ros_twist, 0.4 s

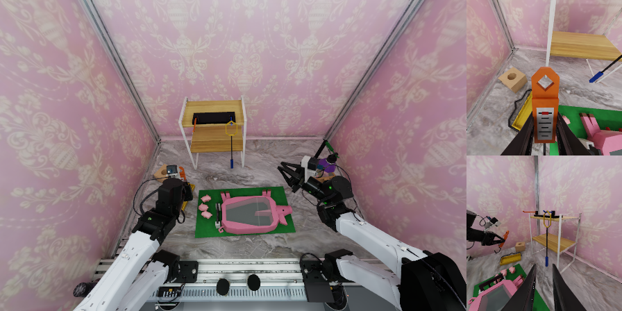R 308 -125 291, 61 78 12, 79 -62 -1, 25. L 287 278 204, 86 10 -51, 13 -99 4, 30. Camera -51 64 797, 63 0 -77, 0 -100 0

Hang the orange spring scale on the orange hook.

right_twist: {linear: {x: 0.000, y: 0.000, z: 0.000}, angular: {x: 0.00, y: 0.00, z: 0.00}}
right_gripper: {position: 0.025}
left_twist: {linear: {x: 0.045, y: -0.085, z: 0.082}, angular: {x: 0.16, y: -0.58, z: -0.13}}
left_gripper: {position: 0.023}
